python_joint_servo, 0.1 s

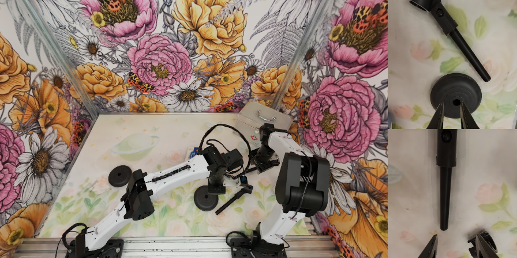R joints -10 103 72 -60 0 57, 310 -363 71, -1 1 -100, -92 -38 1, 49. L joints -65 144 141 -80 5 28, 202 -165 92, -2 -15 -99, -100 7 1, 22. Camera -68 -61 797, 65 -1 -76, -1 -100 0
right.servo_j([-0.179, 1.800, 1.252, -1.047, -0.007, 0.989])
right.gripper.move(0.049)
left.servo_j([-1.130, 2.518, 2.462, -1.398, 0.090, 0.496])
left.gripper.move(0.022)

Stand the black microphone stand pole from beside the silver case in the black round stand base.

right.servo_j([-0.249, 1.852, 1.304, -1.029, -0.020, 0.941])
right.gripper.move(0.048)
left.servo_j([-1.149, 2.565, 2.478, -1.367, 0.086, 0.475])
